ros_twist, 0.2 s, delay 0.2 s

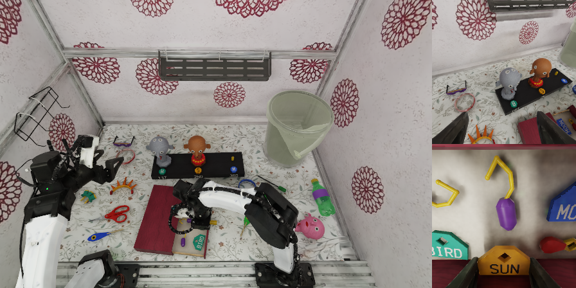R 181 -18 41, 0 -2 -100, 99 -12 0, 55. L 297 284 305, 86 -37 -34, -39 -92 1, 77. Camera -134 -58 887, 64 -1 -77, -1 -100 1

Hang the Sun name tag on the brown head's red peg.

right_twist: {linear: {x: 0.080, y: 0.014, z: 0.074}, angular: {x: 0.45, y: -0.40, z: -0.35}}
right_gripper: {position: 0.043}
left_twist: {linear: {x: 0.000, y: 0.000, z: 0.000}, angular: {x: 0.00, y: 0.00, z: 0.00}}
left_gripper: {position: 0.077}
